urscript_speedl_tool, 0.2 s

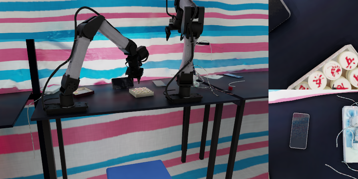R 259 53 1312, -11 87 48, 97 -1 23, 92. L 10 308 1187, 11 87 48, 97 1 -24, 32. Camera 377, 0 29 96, 100 0 0

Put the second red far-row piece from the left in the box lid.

speedl(in_tool([0.000, 0.000, 0.000, 0.00, 0.00, 0.00]), a=5) # right
rq_move(0) # right
speedl(in_tool([-0.013, 0.022, 0.050, -0.05, 0.06, 0.03]), a=5) # left
rq_move(167) # left
